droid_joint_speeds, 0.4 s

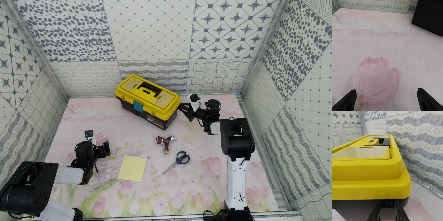R joints 1 130 74 46 -53 -8, 548 -151 125, 57 82 -10, 82 -57 -2, 19. L joints -7 90 19 42 -10 -7, 369 288 59, 86 6 -50, 10 -99 5, 87. Camera -103 -47 893, 63 -2 -78, -3 -100 0

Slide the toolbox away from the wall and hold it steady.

[0.19, -0.23, -0.44, 0.26, 0.34, 0.07, 1.00, 0.14, -0.03, 0.01, 0.18, 0.65, -0.47, 0.00]
